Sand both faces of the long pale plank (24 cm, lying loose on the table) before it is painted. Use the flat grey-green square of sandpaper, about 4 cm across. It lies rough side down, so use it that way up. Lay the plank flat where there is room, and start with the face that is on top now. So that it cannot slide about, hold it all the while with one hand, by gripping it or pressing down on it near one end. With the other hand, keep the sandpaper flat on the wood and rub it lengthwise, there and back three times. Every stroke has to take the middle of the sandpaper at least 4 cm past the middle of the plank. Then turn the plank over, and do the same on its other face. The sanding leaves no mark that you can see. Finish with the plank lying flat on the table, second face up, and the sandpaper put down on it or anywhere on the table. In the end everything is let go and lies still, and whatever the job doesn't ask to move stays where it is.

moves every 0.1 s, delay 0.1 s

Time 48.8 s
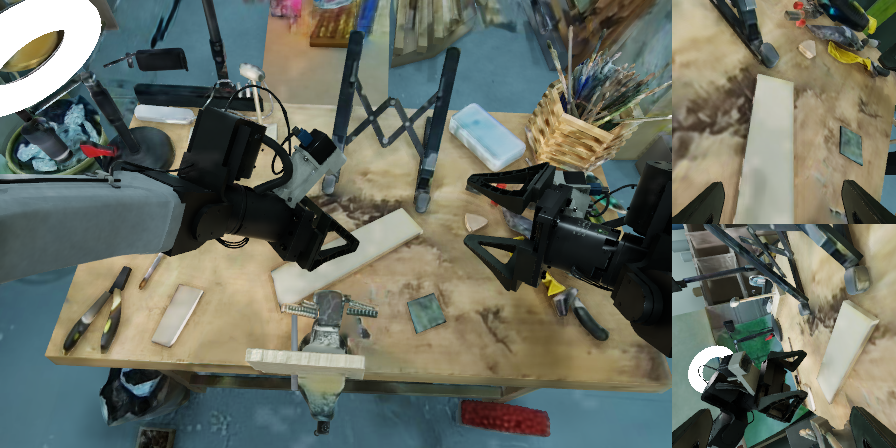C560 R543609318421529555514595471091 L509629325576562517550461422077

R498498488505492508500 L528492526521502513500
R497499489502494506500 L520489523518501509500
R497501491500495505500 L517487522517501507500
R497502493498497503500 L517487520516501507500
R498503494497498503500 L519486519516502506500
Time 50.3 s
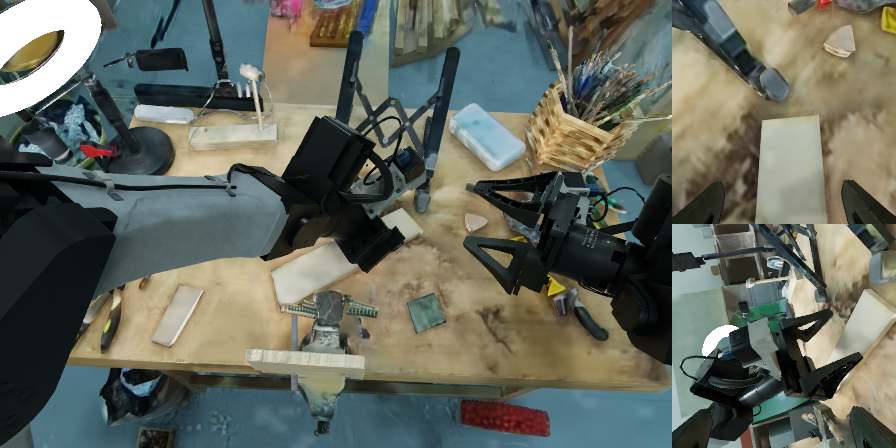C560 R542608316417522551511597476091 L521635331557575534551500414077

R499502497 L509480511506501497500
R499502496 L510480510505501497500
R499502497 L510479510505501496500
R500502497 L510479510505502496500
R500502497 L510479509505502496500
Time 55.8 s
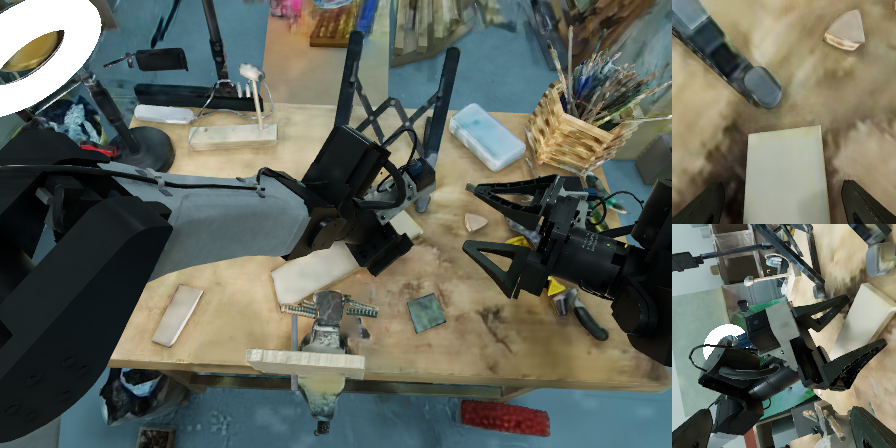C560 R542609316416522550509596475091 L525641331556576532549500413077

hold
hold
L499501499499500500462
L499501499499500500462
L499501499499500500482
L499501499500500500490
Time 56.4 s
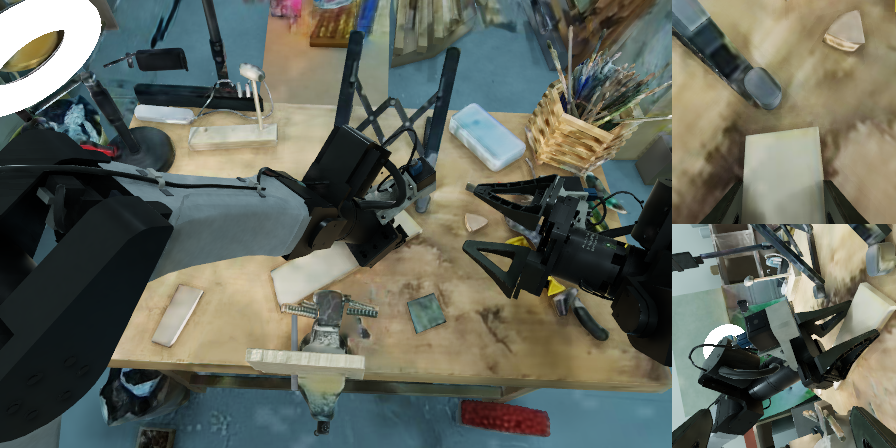C560 R542609316416522550509596475091 L525641331556576532549500413050

L499501499500500500490
L499501499499500500490
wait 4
L493490504498499499490
L487479508497499498490
L486466511493499494490
L485453517491497490490
L490446521494497487490
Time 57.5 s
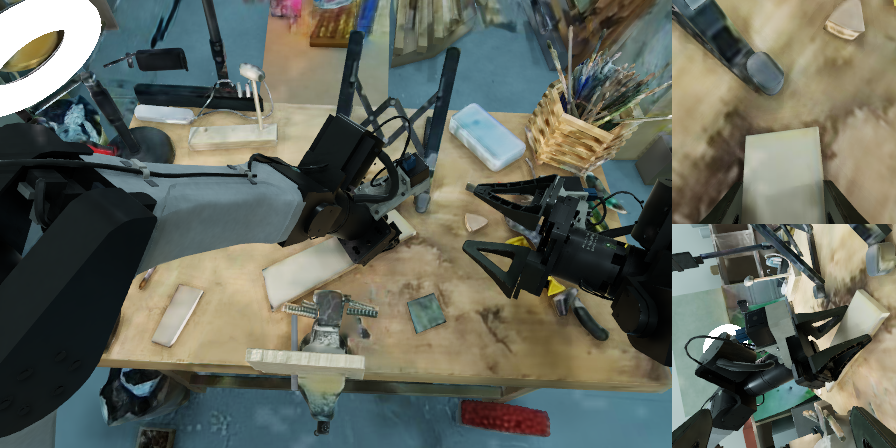C560 R542609316416522550509596475091 L520637333556580523550489414050

L500440519492496483490
L505439514488496481490
L508443511484495479490
L509446510483494478490
L509454507481494478490
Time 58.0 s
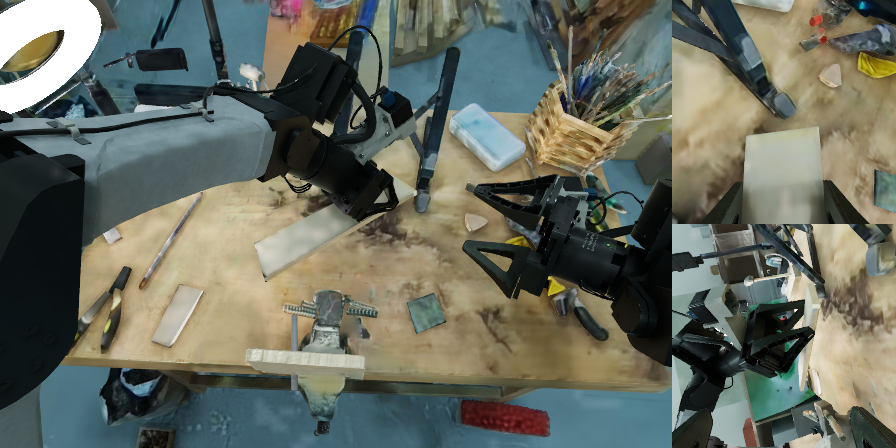C560 R542609316416522550509596475091 L521622337569571515550468420050

L508462504479494479490
R498499502501500501500 L506471503477494480490
R495497503502499501500 L505478503475495481490
R491496505503499502500 L504484502474495481490
R487496505502498503500 L503487502473495481490
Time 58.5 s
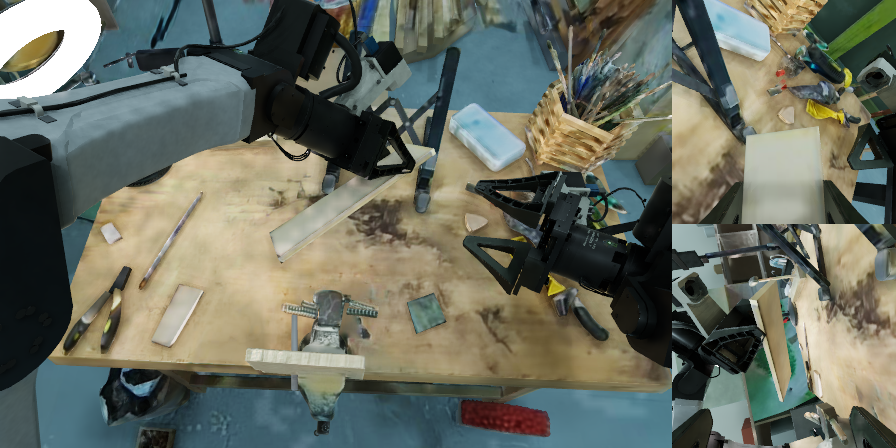C560 R541606317416518551510598481091 L524610339583555504544439434050

R485499506500499505500 L502487502473495481490
R486501506498500505500 L501489501473495482490
R486502507496500505500 L500494499472496483490
R487502509497501505500 L498500496469496484490
R487501511498501504500 L496506495467496484490
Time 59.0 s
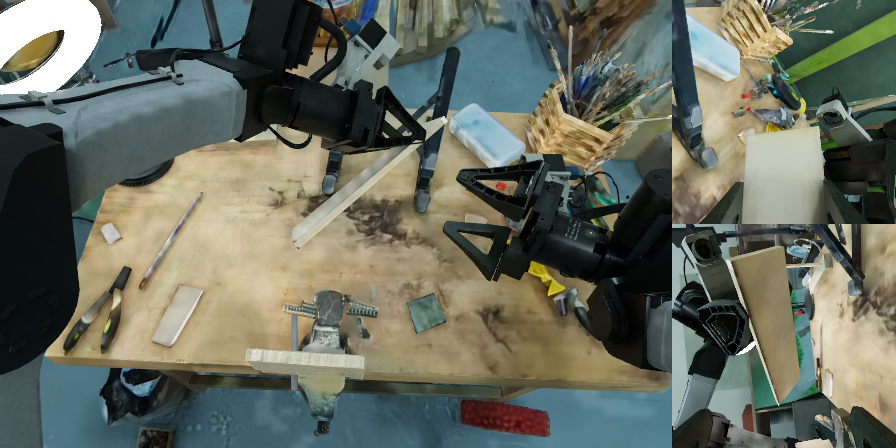C560 R534602318412509546505599490091 L528602342595530499526416453050

R488502511497502504500 L495509495465497485490
R489500511498502504500 L494511494464497487490
R491499512499503504500 L493512494465498490490
R492500512499503503500 L493513495467498493490
R496502511498503502500 L493514497473499497490
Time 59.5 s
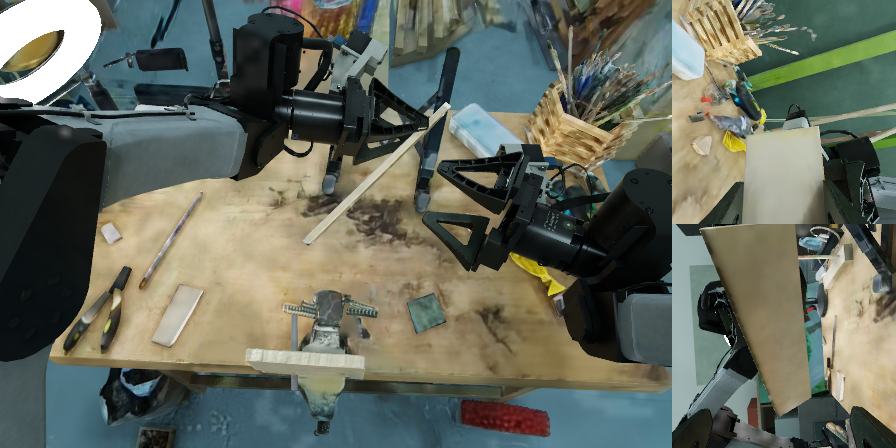C560 R528601319410505544501600492091 L529600341599510496509403477050

R497500511499503502500 L493514499476498497490
R496498512501503502500 L493512501480498496490
R495497512501503502500 L493513501480498496490
R496498513501503502500 L493515502479498497490
R496496514502503501500 L493515502480497497490
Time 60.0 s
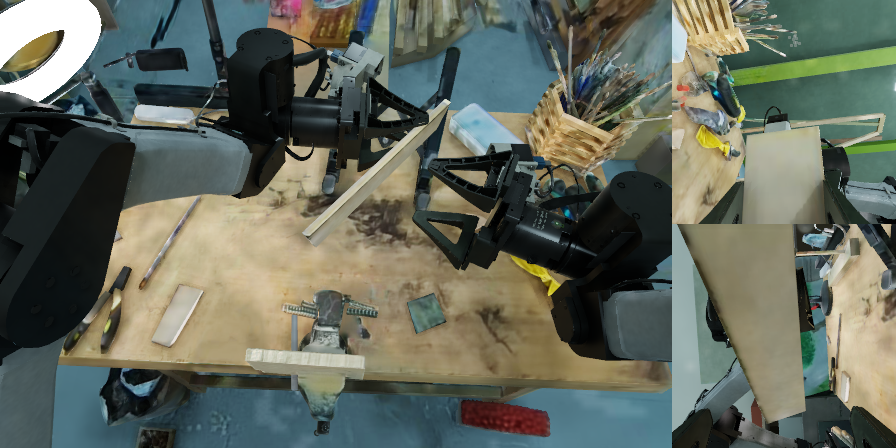C560 R527600320410502544499600493091 L529599340600502496501401488050

R498497513501503501500 L493515502483497499490
R499496513502503501500 L493515503486498501490
R501497513502503501500 L494513503490498501490
R501497512501503500500 L494512504493498501490
R501497512501503500500 L494512504494498501490
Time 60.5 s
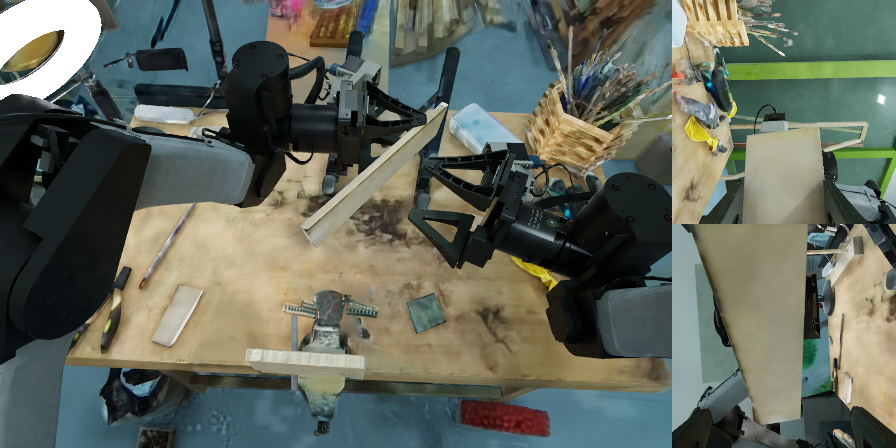C560 R526601320410502544499600492091 L529599340600499496499400499050

R501496512502503500500 L494512504495498501490
R501495512503503500500 L494511504496498501490
R501495512502503500500 L494510503496498501490
R501495512502503500500 L493510503496498501490
R501495512503503500500 L493510503496498501490
R501495511502503500500 L494510503496498501490
R501495511502503500500 L494510503496498501490
R501495511502503500500 L493510503496498501490
R501495511502503500500 L493510503497498501490
R501495511502503500500 L493510503497498501490
R501495511502503500500 L494510503497498501490
R501495511502503500500 L494510503496498501490
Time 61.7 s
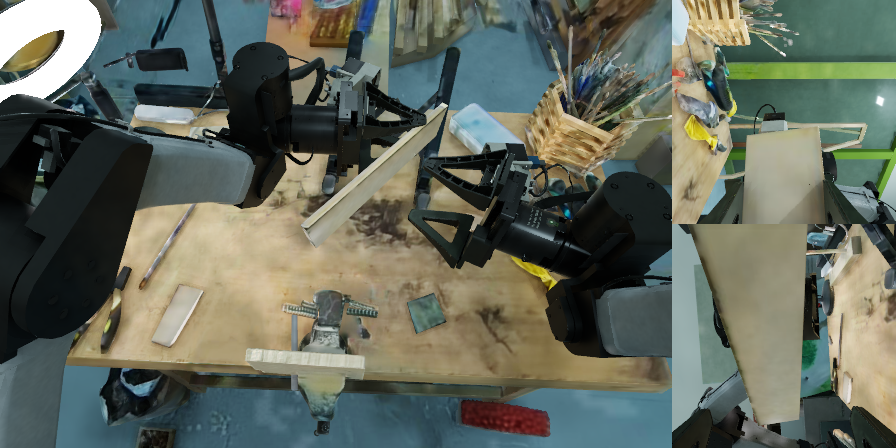C560 R526600321410502544498600493091 L529600340600499496499400500050

R501497509502503500500 L493510504497498501490
R500499506 L493510503496498501490
R500501504 L494510503497498501490
R500501503 L494510503496498501490
R500501503 L493510503497498501490
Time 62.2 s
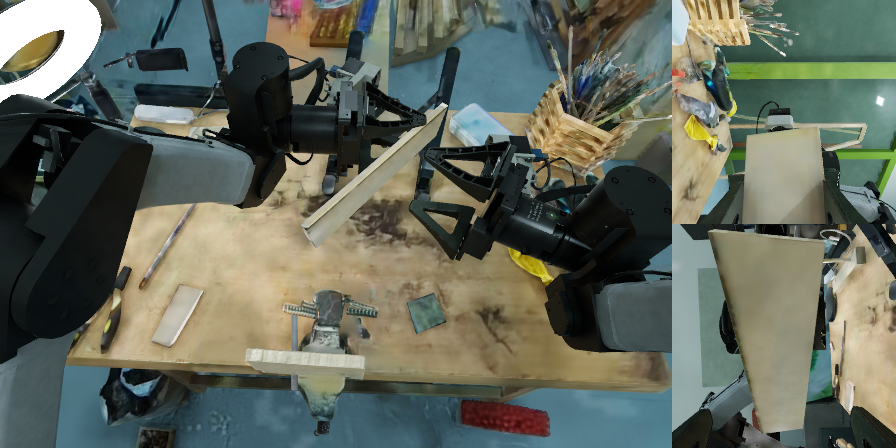C560 R526599322411501546498600494091 L529600340600499496499400500050

R500501502 L493510503497498501490
R500501502 L494510503496498501490
R500501502 L493510503496498501490
R496501504 L493510504497498501490
R492501507 L494510503497498501490
R487500509501500500500 L493510503497498501490
R486500510 L493510503496498501490
R487500510 L494510503497498501490
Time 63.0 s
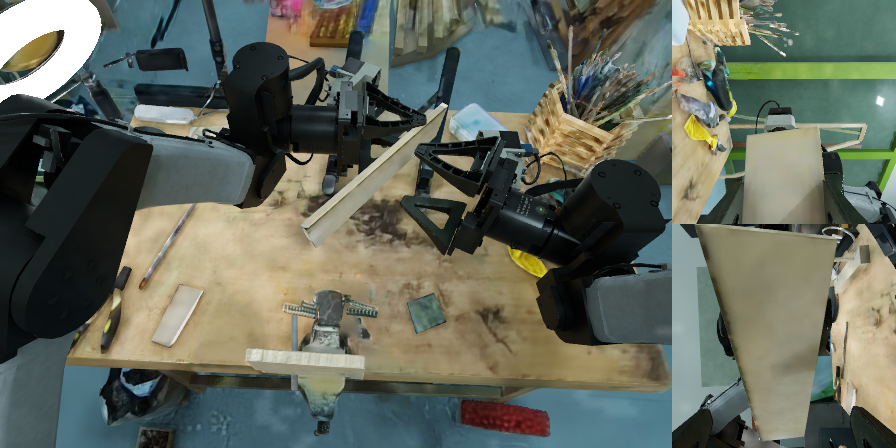C560 R522599324411501545499600494091 L529600340600499496499400500050

R493500508 L494510503496498501490
R495501507501501501500 L494510503497498501490
R495501507 L493510504497498501490
R493501507 L493510503497498501490
R493499506 L494510503497498501490
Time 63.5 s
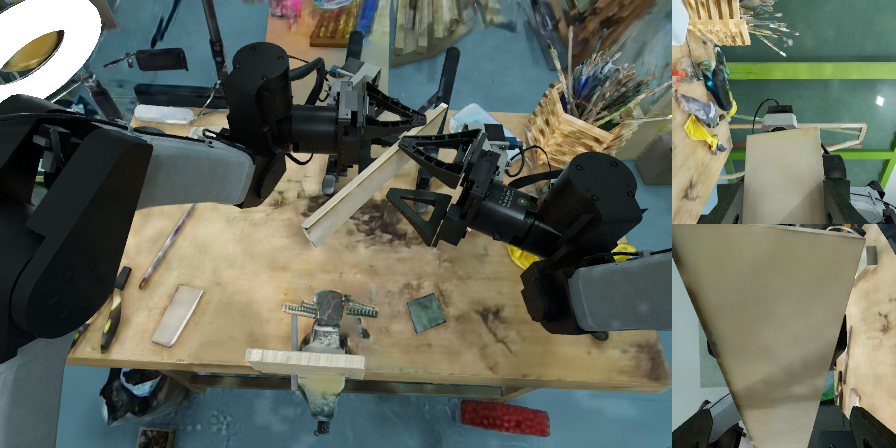C560 R519599327411500545498600495091 L529600340600499496499400500050

R493499506 L494510503497498501490
R493501506 L493510503497498501490
R496502505 L493510503497498501490
R498502504 L494510503497498501490
R500502503 L494510503497498501490
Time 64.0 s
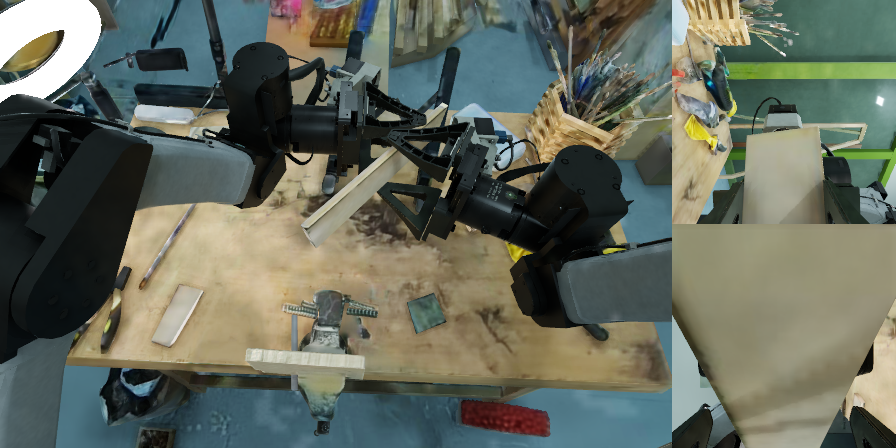C560 R517599328411500545498600496091 L529600340600499496499400500050

R500502502 L493510504497498501490
R500502501 L494510503497498501490
R500502501 L494510503497498501490
R500502501 L493510503497498501490
R500502501 L493510503497498501490
R500502501 L494510503497498501490
R500502501 L494510503497498501490
R500502501 L493510503497498501490
L494510503497498501490
L493510503497498501490
L493510504497498501490
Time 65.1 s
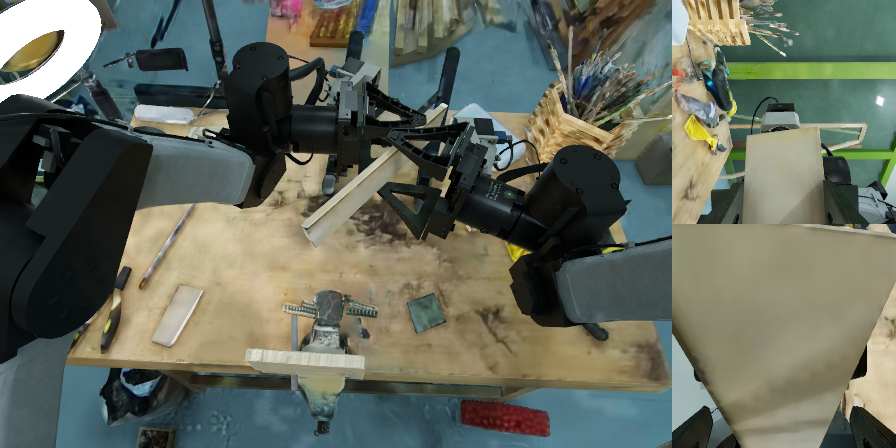C560 R517599329411500545498600496091 L529600340600499496500400500050

L493510503496498501490
L494510503497498501490
L494510503497498501490
L493510504497498501490
L494510503497498501490
L494510503497498501490
L493510503497498501490
L493510503497498501490
L494510503496498501490
L494510503497498501490
L494510503497498501490
L493510503497498501490
R500500500501500500460 L493510503497498501490
R500500500501500500460 L493510504497498501490
R500500500501500500470 L494510503497498501490
R500500500501500500488 L494509503497498501490
R500500500501500500488 L494509503497498501490
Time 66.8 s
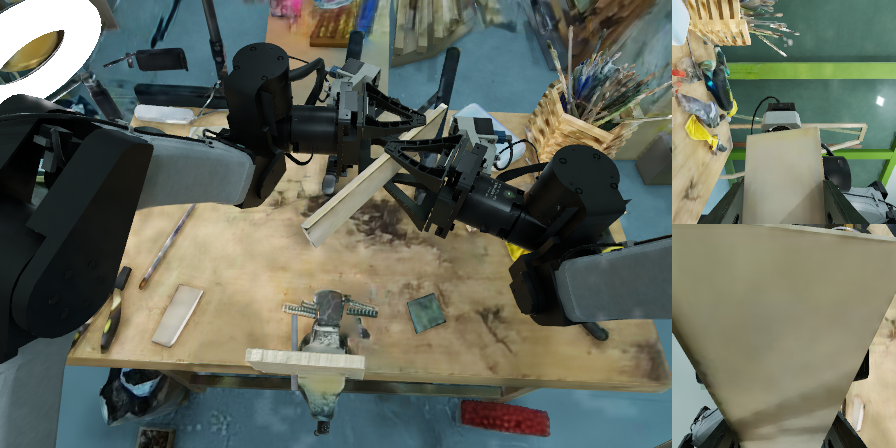C560 R517599329411500545498600496053 L529600340600500496500400500050

R500500500501500500489 L494509503497498501490
L494509503496498501490
L494509503496498501490
L494509503497498501490
L494509503497498501490
L494509503497498501490
L494508503497498501490
L494508503497498501490
L494508503497498501490
L495508503496498501490
L495508503497498501490
L495508503497498501490
L495508503497498501490
L495508503497498501490
L495508503497498501490
L495507503497498501490
L495507503497498501490
L495507503497498501490
L495507503497498501490
L495507503497498501490
L496507503497498501490
L496506502
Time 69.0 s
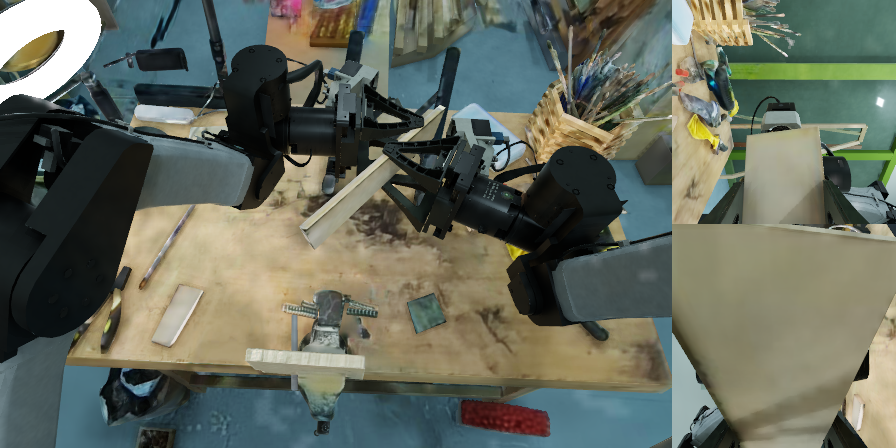C560 R516600329411500545497600495053 L528601340600500496500400501050

R500498499 L497505502
R500498499 L497505502
R500498499 L497505502498499501540
R500498499 L497505502498499501540
L499502502500499500525
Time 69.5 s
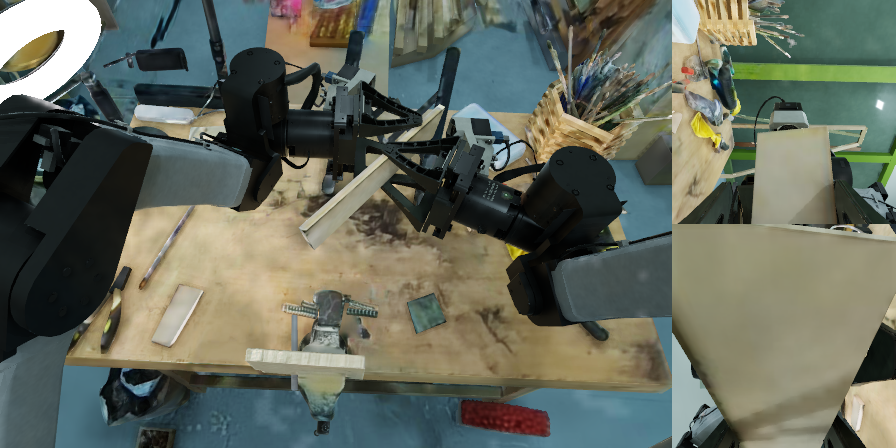C560 R516599329411499545498600498053 L526603341600501498501400504089

L504497499
L506497497
L506497498
L506496498
L506496498
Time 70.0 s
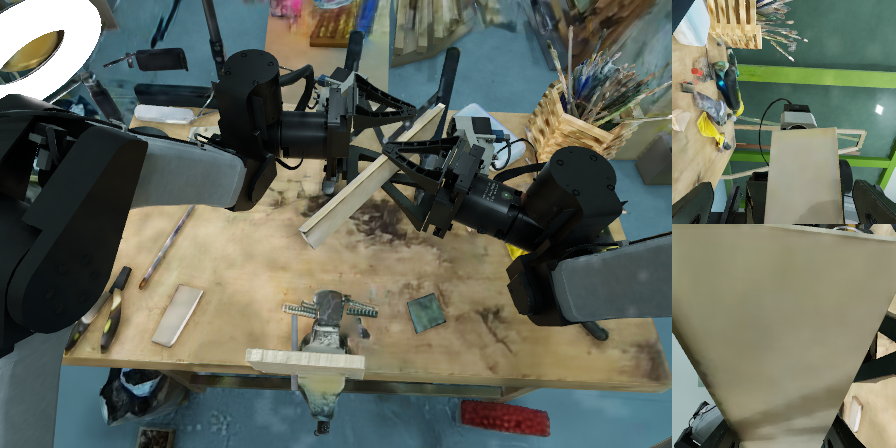C560 R516599328411499545498600498053 L526603341600501498501400505091

L495497501503501500500
L483498504504502500500
L470501506510502502500
L464502505517504504500
L477497499519506503500
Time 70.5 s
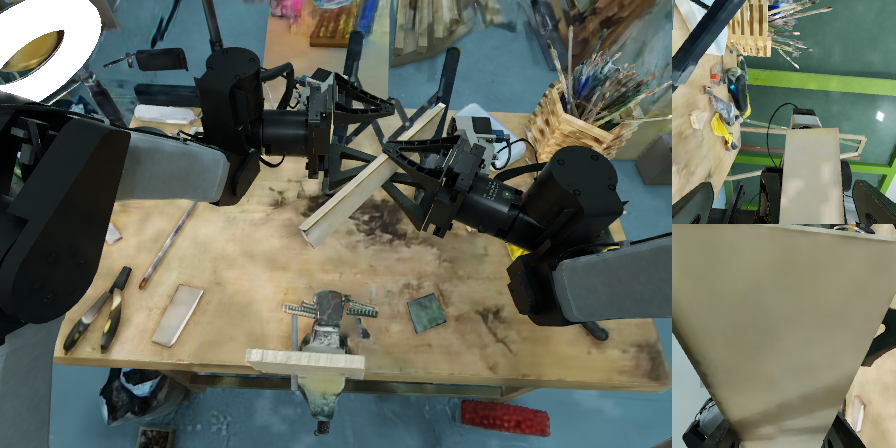C560 R516599328411499545498600497053 L516610345600507501506401510091

L487487495528508502500
L492483493533510503500
R502503500496501497490 L494480494539511503500
R504506500492502495490 L494471502547510502500
R507504502491504492490 L495468503551510501500
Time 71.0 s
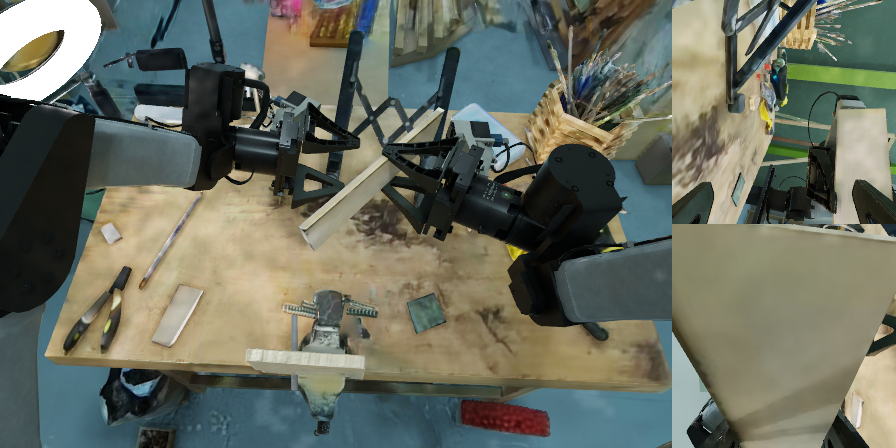C560 R516602328411508545501599484053 L507620342598519495519402496091

R509503504491506490490 L496470502551511502500
R511500508492507489490 L494475500549510503500
R512494513494507488490 L492478500549509504500
R512492516495506488490 L490479498547509504500
R512492517495506487490 L488482494544509506500
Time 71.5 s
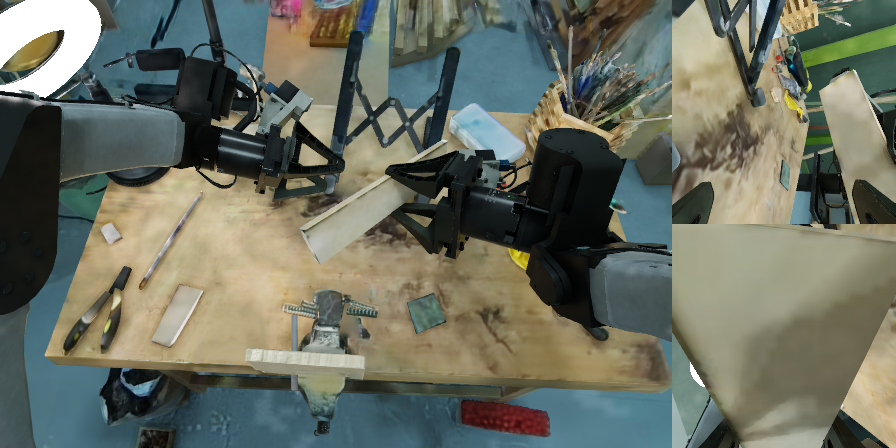C560 R520608325417533545513590458053 L502621340596528495524411461091

R512493517494506487490 L486487488541509506500
R512494516493506487490 L485492484539509507500
R510494516493506488490 L483493482538508507500
R508495516493506488490 L482493481537508508500
R504498514492505488490 L481493480536508508500
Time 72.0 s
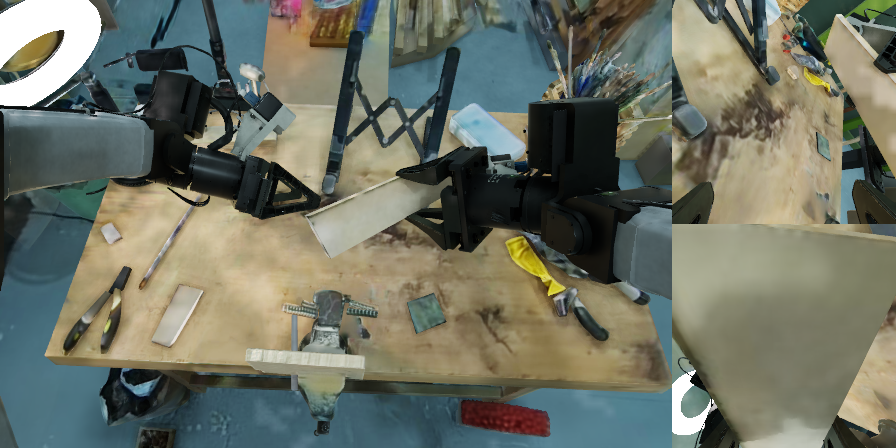C560 R525611326429557542523574437053 L493625331592540500529432433091

R502502513490505487490 L481493480536509508500
R498508511487505487490 L480494480536509508500
R496512510486506487490 L479495480536509509500
R494514509485507488490 L479496479535509509500
R491515507484508488490 L479497479534509509500
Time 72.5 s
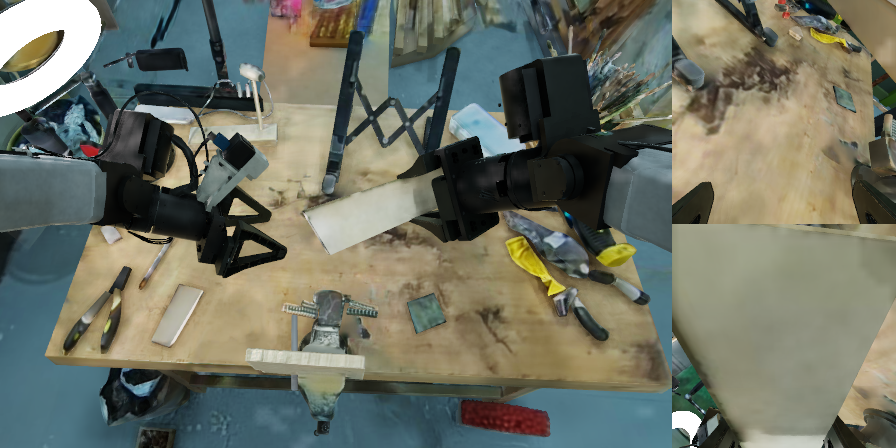C560 R525615326444577531530554421053 L482629320587549508531461413091

R487517506484508488490 L482497483532508508500
R484518504483508488490 L484496486529508508500
R480521502483509488490 L489493490524507506500
R478523501483509488490 L493492495521507505500
R476526499483510488490 L498489500517506503500
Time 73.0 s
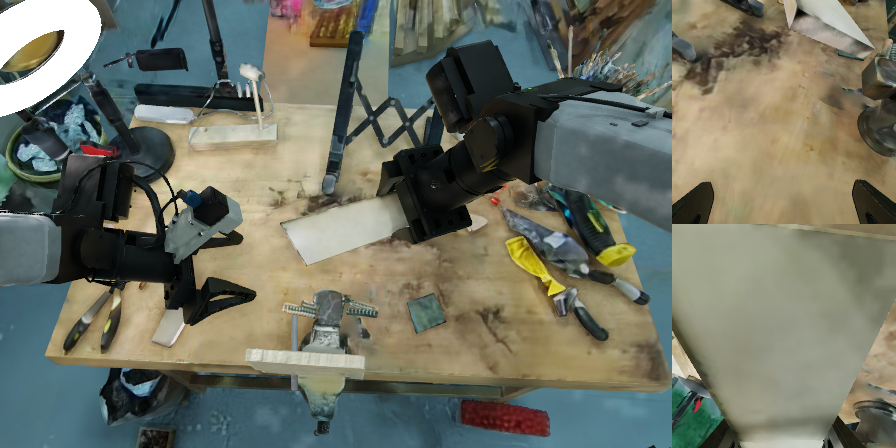C560 R518622323460591512532526409053 L474632311582554516528486405091

R476527499483510488490 L501488504513505501500
R483521502489508492490 L503486506511504500500
R487521504492507494490 L504486507510503499500
R490520504494506496490 L505486506509503499500
R489521503494504496490 L505486506508503499500
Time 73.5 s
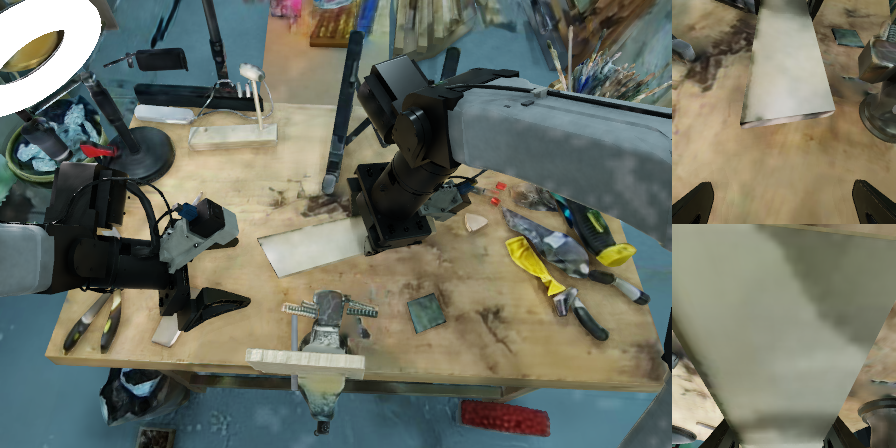C560 R512630321471596500526508404053 L473633311582555518527491404091

R490520501494503496490 L505485506508503499500
R492517503496502498490 L505485506508503499500
R495515505 L505485506508503499500
R496515505 L505485506508503499500
R496516504 L505485506508503499500
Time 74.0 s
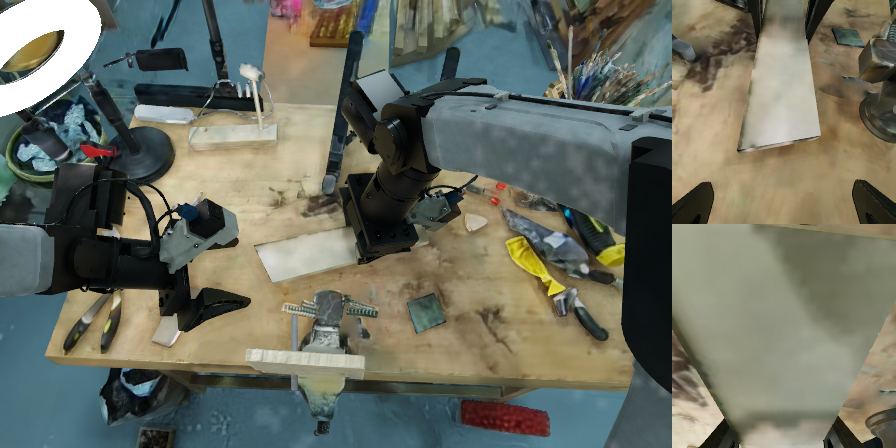C560 R510634320474596496524503403053 L473632311582555518527492404091

R497515504 L504488505507503499500
R498516502 L504492504505503499500
R498519501 L503494503503502499500
R499519500 L503494503503502499500
R500518498497500498490 L503494503
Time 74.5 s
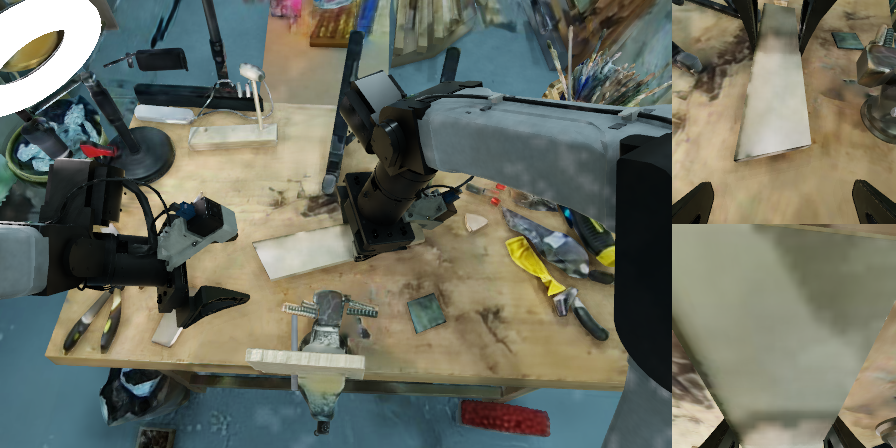C560 R509636322473596498524505403053 L473631311582554519526496403091

R501516497497500498490 L504494503
R500515497497500498490 L504494503
R500515497497500498490 L503494503
R500515497497500498490 L503494503
R500515497497500498490 L503494503
R500515497497500499490 L503494503
R500515497497500499490 L503494503
R500513496497500499490 L503494503
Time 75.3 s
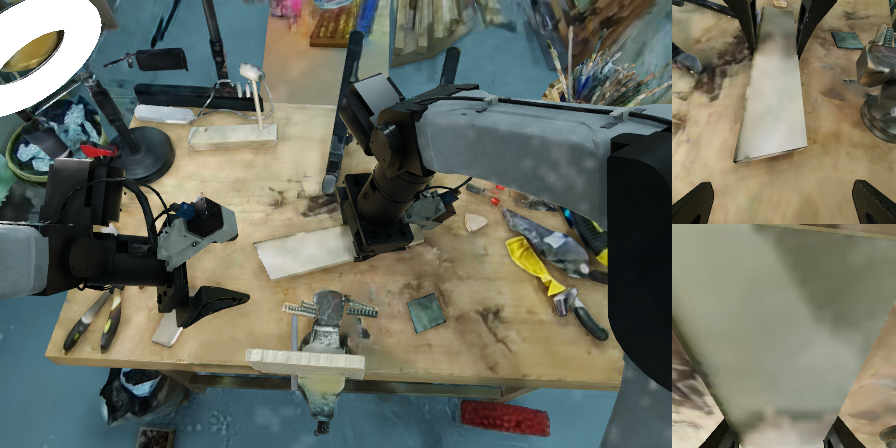C560 R510637322474596498524505403053 L473630311582554520526496403091

R500510497 L503495503
R499509497 L503495503
R499509497 L502496503
R499509497 L502496503
R500509498 L502496503
R499509497 L502497502
R499508498 L502496503
R499506498 L502497502
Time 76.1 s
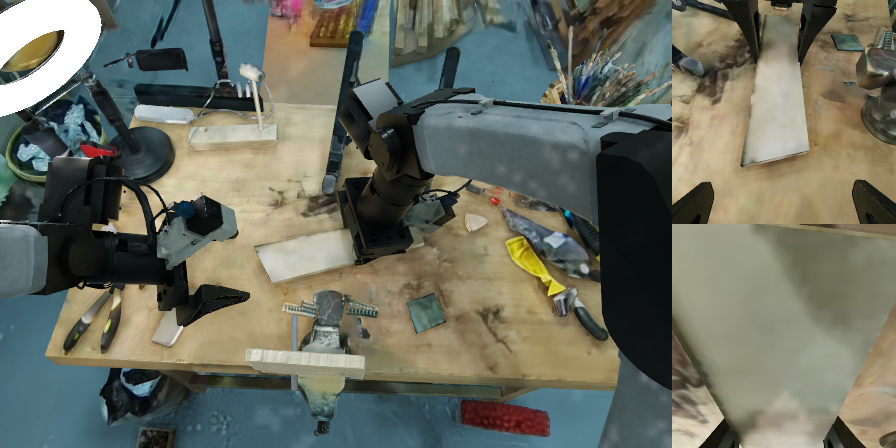C560 R510638322474597497524504403053 L474630312582553520525497403091

R499506498 L502498502
R499506498 L502498501
R499506498 L502498501
R499506498 L502499501
R500505498 L502498501
R500503499 L502498501
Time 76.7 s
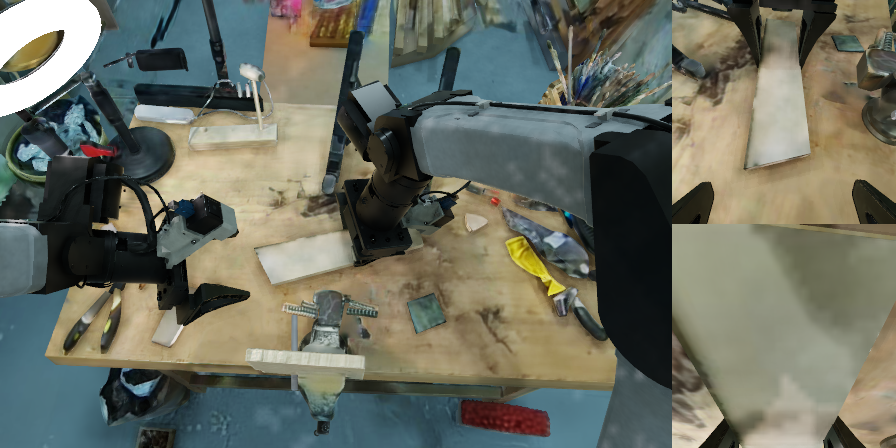C560 R510639321474597497524503403053 L474630312582553520525497403091

L502498501
L502498501
R500504499498500500490 L502498501
R500507498
R500505499
R500500500
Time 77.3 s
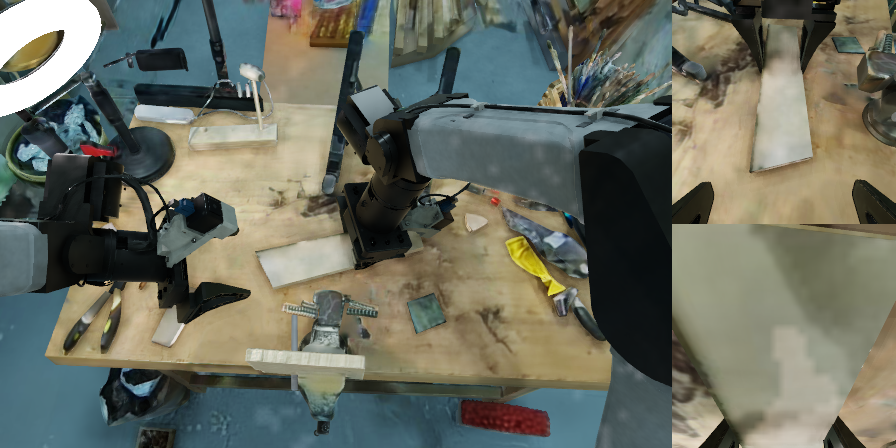C560 R510641321475597496524502403053 L474629312582553520525498403091

hold
R500499500
R501498500
R501497500
R501496500
R501495500
R500495500
R500493501
R500493501
R500492502
R500492501
R500492501501500500521 L500501500499500500489
R499492503501500501521 L500501500500500500489
R499492503501500501514 L500501499500500500494
R500492503 L500501499
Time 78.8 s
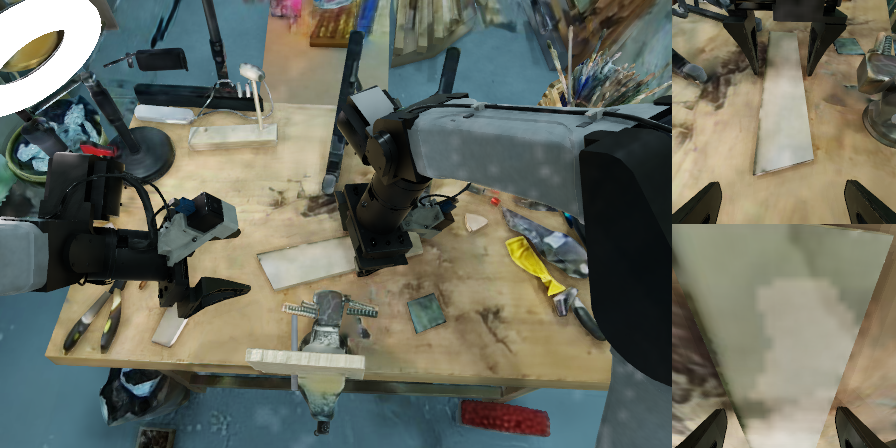C560 R510641321475597495524501403073 L474629313583553520524498403081

R499492503 L500501499
R499492503 L500501499
R498479506505500503500 L502503500
R497467508508500505500 L505505501
R509462501509499506500 L509508502500499500500
R522461491509498506500 L510512502
R526469488508497505500 L507517498495498500500
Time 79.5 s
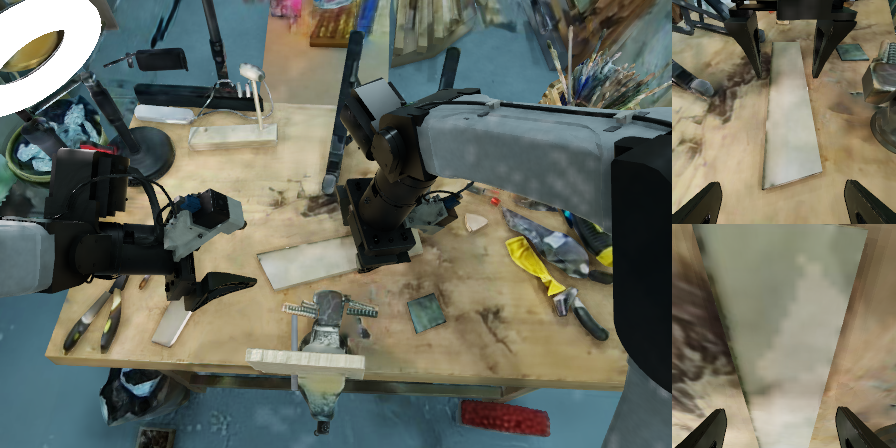C560 R512634319473596499524506403073 L478626316584550523523506403080

R530482486506496504500 L505523496493497501500
R531492483503495503500 L505524496494497502500
R532497479501495503500 L505525494493497502500
R523494487502495503500 L502525492492497503500
R517492488503495504500 L501524492492496503500
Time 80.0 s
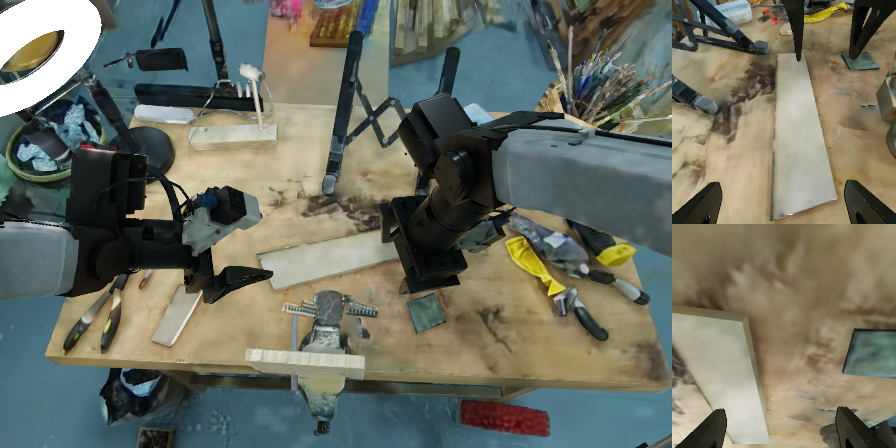C560 R526634310472596498526506404073 L482628318585548524523508403080

R514491489504495504500 L500523493493496503500
R514492488503495503500 L500524493492497503500
R512491491503496503500 L499524492492497503500
R510491493503496503500 L499522493493497503500
R508492494502497503500 L498520493494497503500
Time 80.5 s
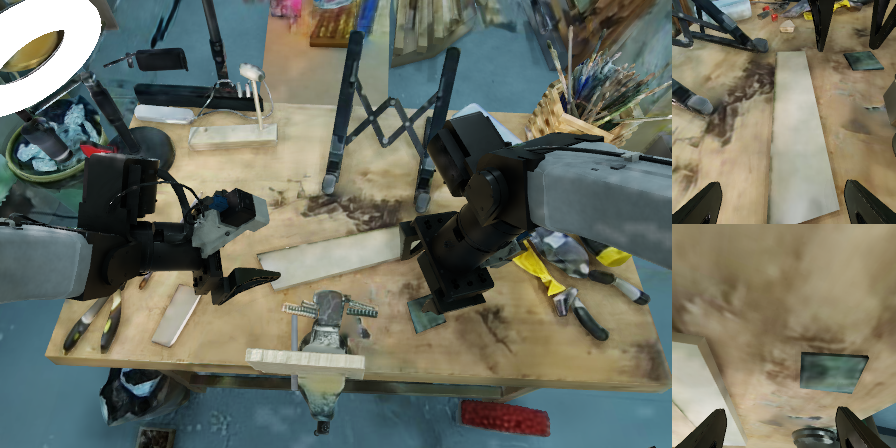C560 R531634305471596497530506405073 L484629318585548524523508403080

R507492495502497503500 L497521492493497503500
R507492494502497502500 L497522492493497503500
R507492493502498502500 L497522492493497503500
R507491494502498502500 L497522492493497503500
R506492495502498502500 L496522492493498503500
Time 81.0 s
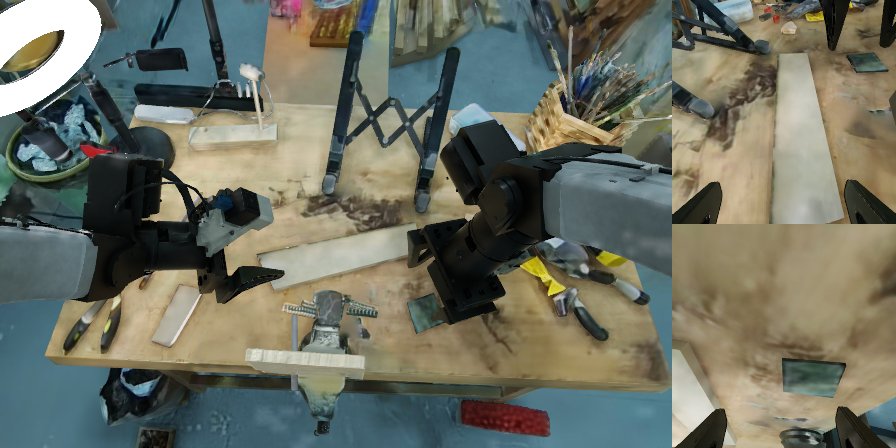C560 R533634303471596497532507406073 L484630319584547525524508403080

R504492498502499502500 L496521491493498503500
R502492499 L496520491493498503500
R502492500 L496519492494498503500
R502492500 L496519492494498503500
R502492500 L496519492494498503500
R502492500 L496519492494498503500
R502492500 L495519492494498503500
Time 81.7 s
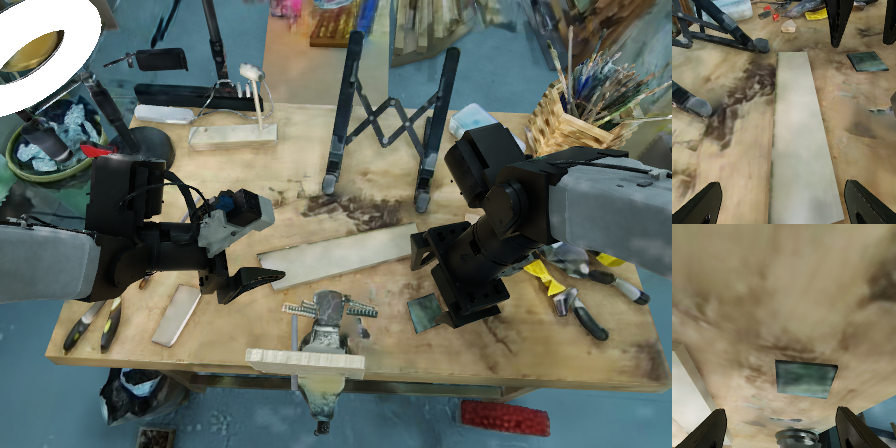C560 R533634302471596497532507406073 L484631318584548524524507403080

R501493499 L496515493495498502500
R500496499 L497509496497498501500
L498506497
L498506497497499501500
L498506497
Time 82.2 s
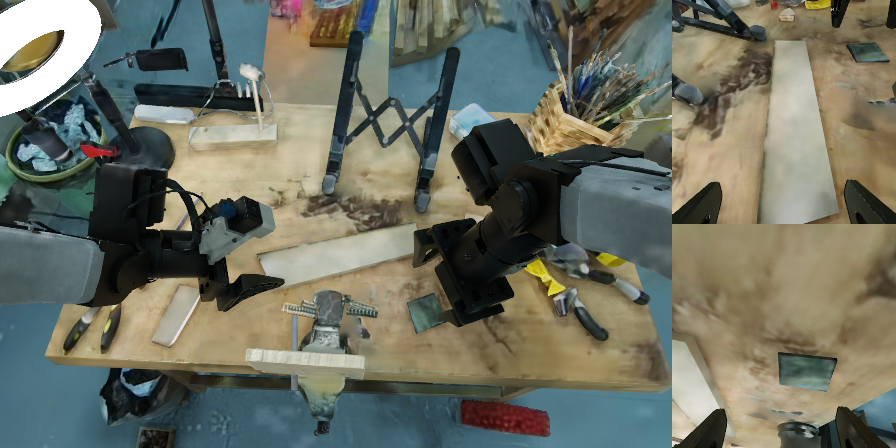C560 R534632302469595499533509406073 L484633317583550524525505403080

L498505497
L498505497
L498505497
L498505497
L498505497
L498505498
L499504499
L499503499
